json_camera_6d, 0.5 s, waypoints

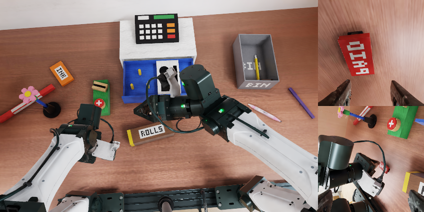R -36 12 598, -87 10 49, 49 0 87, 78. L -246 151 736, -26 31 91, -15 92 -36, 37. Camera 786, 0 -32 -95
{"right": {"position": [-0.036, 0.012, 0.598], "rotation": [-0.086, -0.995, 0.045, 0.492, -0.003, 0.871], "gripper": 0.078}, "left": {"position": [-0.246, 0.151, 0.736], "rotation": [0.954, 0.229, 0.192, -0.149, 0.922, -0.356], "gripper": 0.037}}

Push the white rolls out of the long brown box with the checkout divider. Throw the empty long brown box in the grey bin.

{"right": {"position": [-0.078, 0.019, 0.648], "rotation": [-0.603, -0.750, -0.271, 0.552, -0.638, 0.538], "gripper": 0.078}, "left": {"position": [-0.294, 0.181, 0.701], "rotation": [0.858, -0.402, 0.320, 0.467, 0.871, -0.156], "gripper": 0.039}}
